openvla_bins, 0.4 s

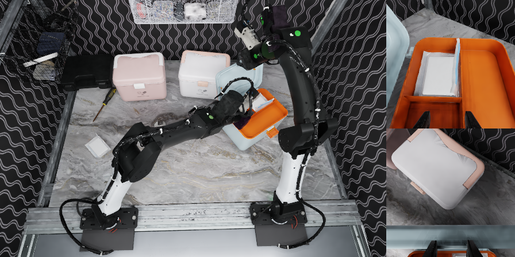R 174 -239 803, -34 -6 94, 83 -49 27, 31. L 210 -68 875, 70 -20 68, 57 73 -37, 39. Camera 897, 1 -46 -89

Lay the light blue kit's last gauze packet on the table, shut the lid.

128 128 128 128 128 128 72 128 128 129 128 128 128 105
